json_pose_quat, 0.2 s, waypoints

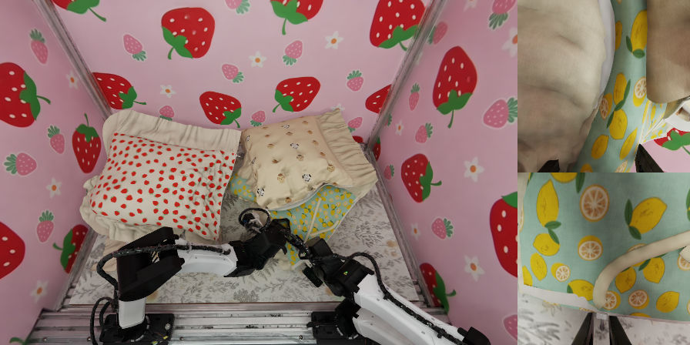R 174 -228 54, 53 5 -85, 61 -72 33, 15. L 271 -129 101, 75 -48 -45, 28 -39 88, 56. Camera -123 -48 876, 63 0 -78, -1 -100 0
{"right": {"position": [0.174, -0.228, 0.054], "rotation": [0.079, 0.888, 0.368, 0.264], "gripper": 0.015}, "left": {"position": [0.271, -0.129, 0.101], "rotation": [0.434, 0.780, 0.342, 0.293], "gripper": 0.056}}

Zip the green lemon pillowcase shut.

{"right": {"position": [0.172, -0.231, 0.045], "rotation": [0.083, 0.889, 0.367, 0.259], "gripper": 0.014}, "left": {"position": [0.269, -0.134, 0.099], "rotation": [0.446, 0.778, 0.357, 0.262], "gripper": 0.052}}
